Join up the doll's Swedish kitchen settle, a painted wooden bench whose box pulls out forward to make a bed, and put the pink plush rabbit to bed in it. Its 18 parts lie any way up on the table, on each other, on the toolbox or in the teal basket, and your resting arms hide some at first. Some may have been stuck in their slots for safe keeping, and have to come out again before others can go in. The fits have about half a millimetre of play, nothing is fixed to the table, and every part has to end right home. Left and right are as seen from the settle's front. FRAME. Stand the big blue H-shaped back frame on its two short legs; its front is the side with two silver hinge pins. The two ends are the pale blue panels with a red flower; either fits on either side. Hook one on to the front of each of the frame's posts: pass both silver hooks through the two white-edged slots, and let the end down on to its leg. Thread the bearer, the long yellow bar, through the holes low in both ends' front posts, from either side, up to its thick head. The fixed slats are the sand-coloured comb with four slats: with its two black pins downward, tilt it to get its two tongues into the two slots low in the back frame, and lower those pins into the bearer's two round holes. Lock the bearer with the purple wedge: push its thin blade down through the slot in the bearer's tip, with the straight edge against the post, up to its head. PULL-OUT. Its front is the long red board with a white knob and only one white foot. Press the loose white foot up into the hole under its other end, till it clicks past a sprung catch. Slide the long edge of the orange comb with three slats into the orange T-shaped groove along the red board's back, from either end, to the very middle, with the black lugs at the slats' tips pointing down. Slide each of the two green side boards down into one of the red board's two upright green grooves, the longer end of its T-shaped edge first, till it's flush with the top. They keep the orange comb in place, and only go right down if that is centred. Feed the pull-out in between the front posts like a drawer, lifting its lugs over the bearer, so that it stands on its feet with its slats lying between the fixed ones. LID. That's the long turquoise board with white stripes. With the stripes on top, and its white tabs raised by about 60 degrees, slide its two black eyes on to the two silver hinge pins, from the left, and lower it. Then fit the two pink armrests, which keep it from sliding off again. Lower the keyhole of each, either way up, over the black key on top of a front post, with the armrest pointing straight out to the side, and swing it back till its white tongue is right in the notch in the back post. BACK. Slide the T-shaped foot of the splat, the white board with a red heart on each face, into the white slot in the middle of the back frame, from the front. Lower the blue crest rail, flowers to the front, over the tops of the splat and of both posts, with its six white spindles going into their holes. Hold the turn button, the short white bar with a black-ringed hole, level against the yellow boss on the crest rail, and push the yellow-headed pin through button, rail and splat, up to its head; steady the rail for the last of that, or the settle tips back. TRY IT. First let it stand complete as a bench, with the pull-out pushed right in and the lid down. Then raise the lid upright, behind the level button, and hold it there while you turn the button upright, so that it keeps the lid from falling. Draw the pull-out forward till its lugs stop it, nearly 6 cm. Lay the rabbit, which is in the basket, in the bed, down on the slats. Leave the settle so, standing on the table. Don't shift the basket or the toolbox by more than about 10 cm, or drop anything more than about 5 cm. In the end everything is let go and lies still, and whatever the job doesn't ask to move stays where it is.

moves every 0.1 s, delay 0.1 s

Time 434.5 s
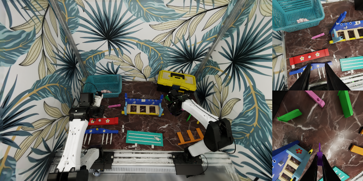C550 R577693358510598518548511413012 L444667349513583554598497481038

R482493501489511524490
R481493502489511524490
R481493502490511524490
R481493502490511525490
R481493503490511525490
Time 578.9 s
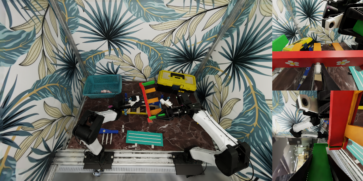C550 R538655330405530486526594521037 L519668365598502518517520403017

R500495498
hold
hold
R500502501
R500502501
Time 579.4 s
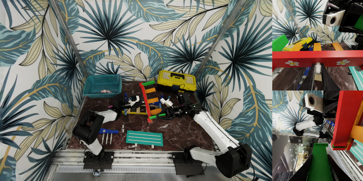C550 R538653329405527486523594524037 L519668365598502518517519403017

R500502501
hold
hold
hold
hold
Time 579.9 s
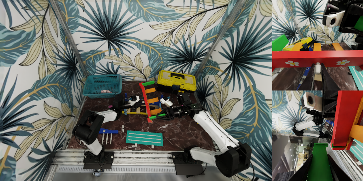C550 R538653329405527485523595523037 L519668365598502518517519403017

hold
R502502503
R503504504
R504505505501499500490
R503502504
R503499503
R502497500
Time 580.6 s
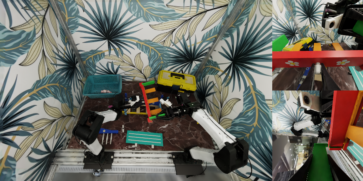C550 R538656330405528484524594523037 L519668365598502518517519403017

R502496500
R502496501
R502496501
R501496501
R500498500
